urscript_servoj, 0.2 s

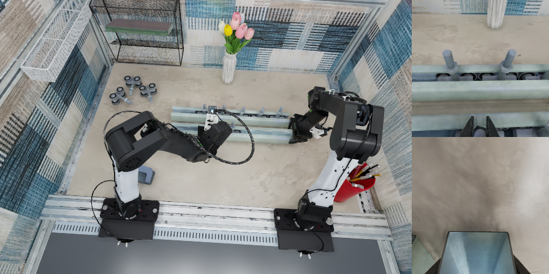R joints -7 111 72 -52 -15 83, 340 -302 26, 0 26 -97, -100 0 1, 55. L joints -54 104 46 21 -44 -30, 340 29 86, 89 -6 -45, -5 -100 3, 11. Camera -191 41 877, 51 1 -86, 6 -100 2
servoj([-0.1246, 1.9354, 1.2563, -0.9108, -0.2627, 1.4462]) # right
rq_move(101) # right
servoj([-0.9506, 1.8212, 0.8058, 0.3706, -0.7708, -0.5183]) # left
rq_move(224) # left

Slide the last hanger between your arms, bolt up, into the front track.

servoj([-0.1230, 1.9432, 1.2470, -0.9009, -0.2530, 1.4479]) # right
rq_move(129) # right
servoj([-0.9576, 1.8310, 0.8321, 0.3052, -0.8277, -0.5364]) # left
rq_move(255) # left
